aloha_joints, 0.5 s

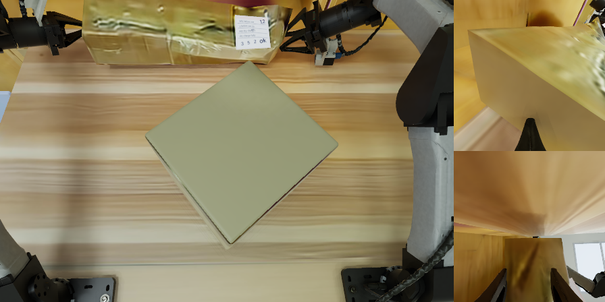R joints 2 151 136 -61 -54 111, 540 -152 72, 11 81 -57, -98 17 5, 46. L joints 16 142 112 -28 67 45, 566 313 92, 46 -82 -33, -83 -53 18, 0. Camera 53 11 558, 38 -2 -92, -3 -100 1
[0.285, 2.480, 1.953, -0.486, 1.165, 0.780, 0.00, 0.041, 2.641, 2.376, -1.058, -0.938, 1.935, 0.49]

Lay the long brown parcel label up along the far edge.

[0.265, 2.519, 1.930, -0.432, 1.150, 0.793, 0.00, 0.059, 2.614, 2.327, -0.967, -0.886, 1.994, 0.80]
